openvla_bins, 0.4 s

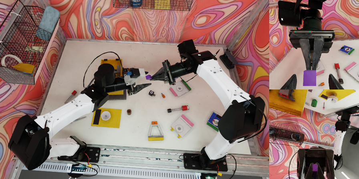R 78 -48 711, -92 29 28, 23 94 -24, 4. L 53 -45 685, 96 -18 23, 24 94 -24, 50. Camera 853, 0 -48 -88

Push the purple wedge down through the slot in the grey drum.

128 129 129 127 128 128 0 128 128 128 128 128 128 140
